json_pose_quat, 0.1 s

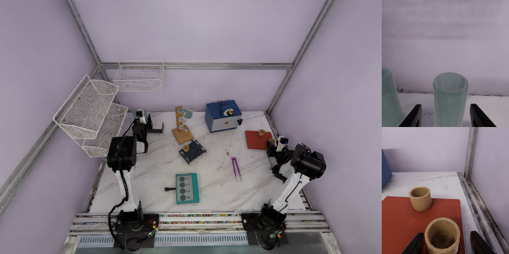R 424 -477 49, 99 -1 -16, -1 -100 1, 54. L 575 338 140, 100 5 1, 5 -100 0, 52. Camera -120 54 882, 63 -1 -78, -1 -100 1
{"right": {"position": [0.424, -0.477, 0.049], "rotation": [0.008, 0.761, 0.000, 0.648], "gripper": 0.054}, "left": {"position": [0.575, 0.338, 0.140], "rotation": [0.019, -0.703, -0.020, -0.711], "gripper": 0.052}}

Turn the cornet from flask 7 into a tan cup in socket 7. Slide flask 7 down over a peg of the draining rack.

{"right": {"position": [0.426, -0.475, 0.050], "rotation": [0.007, 0.760, -0.006, 0.650]}, "left": {"position": [0.579, 0.337, 0.143], "rotation": [0.015, -0.704, -0.019, -0.709]}}
